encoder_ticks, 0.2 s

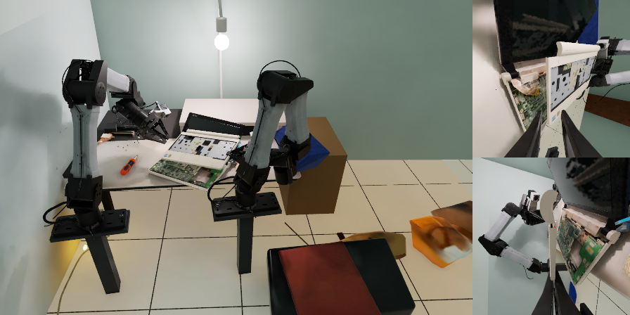R joints -62 106 29 -87 -56 -87, 147 -205 99, 49 86 -15, 7 -21 -97, 3. L joints -16 119 86 -71 52 30, 294 7 92, -36 -71 -60, -46 -42 78, 30. Camera -758 -60 725, 81 -15 -57, -18 -98 0
1337,3257,2380,1057,1409,1061,3,1867,3402,3025,1241,2637,2393,30

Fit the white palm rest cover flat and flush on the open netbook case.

1341,3259,2382,1057,1409,1059,0,1866,3403,3028,1231,2635,2397,30
